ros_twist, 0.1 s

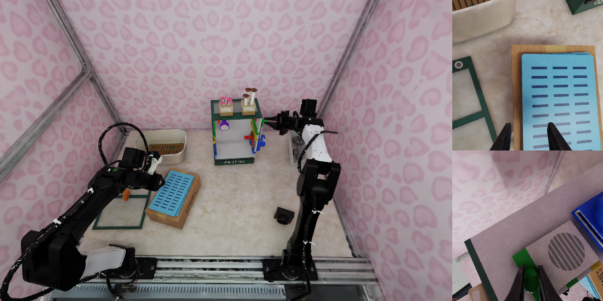R 549 -245 267, 49 81 -32, -52 -2 -86, 14. L 293 222 149, 43 -25 -87, -30 -95 12, 39. Camera -145 -62 880, 64 0 -77, 1 -100 0

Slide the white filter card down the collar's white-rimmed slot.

right_twist: {linear: {x: 0.003, y: -0.001, z: -0.001}, angular: {x: -0.01, y: -0.02, z: -0.01}}
right_gripper: {position: 0.000}
left_twist: {linear: {x: 0.000, y: 0.000, z: 0.000}, angular: {x: 0.00, y: 0.00, z: 0.00}}
left_gripper: {position: 0.040}
